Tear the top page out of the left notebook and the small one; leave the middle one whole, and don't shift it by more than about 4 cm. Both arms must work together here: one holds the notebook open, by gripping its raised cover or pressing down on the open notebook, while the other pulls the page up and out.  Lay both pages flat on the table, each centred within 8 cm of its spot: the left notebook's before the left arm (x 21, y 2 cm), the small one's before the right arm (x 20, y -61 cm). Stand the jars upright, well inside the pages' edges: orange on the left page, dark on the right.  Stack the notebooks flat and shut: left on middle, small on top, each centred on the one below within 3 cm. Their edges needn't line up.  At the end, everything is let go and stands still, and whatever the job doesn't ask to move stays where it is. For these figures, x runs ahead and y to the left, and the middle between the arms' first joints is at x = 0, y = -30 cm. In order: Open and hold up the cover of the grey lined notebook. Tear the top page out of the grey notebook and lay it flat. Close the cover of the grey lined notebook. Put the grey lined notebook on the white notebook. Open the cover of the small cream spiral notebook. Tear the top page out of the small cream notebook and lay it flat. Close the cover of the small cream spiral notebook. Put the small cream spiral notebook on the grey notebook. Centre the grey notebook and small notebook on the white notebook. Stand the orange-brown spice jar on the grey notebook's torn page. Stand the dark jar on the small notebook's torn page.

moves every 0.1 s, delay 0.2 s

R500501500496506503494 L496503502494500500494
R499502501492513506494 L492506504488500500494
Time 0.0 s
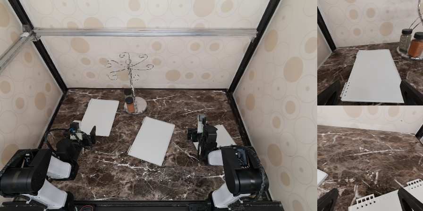C550 R558702380499542591600494505096 L410692370502513599600506497096

R498501502489518509491 L488508507483500500491
R500497503489522510494 L487510508480501501493
R505498501488524510490 L488520506475501501490
R507501498487526510493 L490526503472502500494
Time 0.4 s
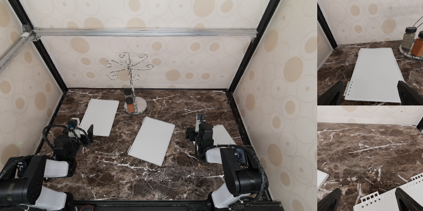C550 R556704381505551586600499495085 L407690373500521598600506498084

R507503496486526510491 L490525501472502500491
R506505494485526510494 L490523500473502500494
R506508493484526510491 L490521499474502500491
R505512491483526509493 L490520499474502500494
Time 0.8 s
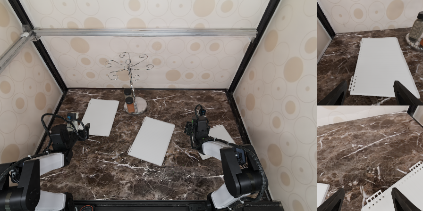C550 R555702383517561578596508473073 L402694375500543590600505497073

R505513490482526509491 L489522498473502500490
R504512489482526509494 L489523497473502499493
R505510489483526508491 L490522496473502499491
R504509487483525508493 L490520495474502499494
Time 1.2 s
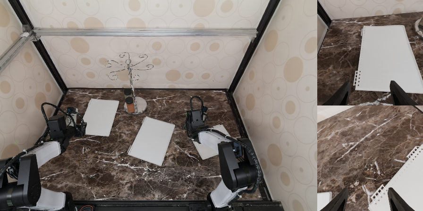C550 R555703384525573563586512451062 L398697378500561579600505496061

R504509486483525508490 L490518495474502499491
R503509486482525508494 L489518494474501499494
R502508486482524508491 L488517493474501500491
R502509485482524508494 L487517492474501500493
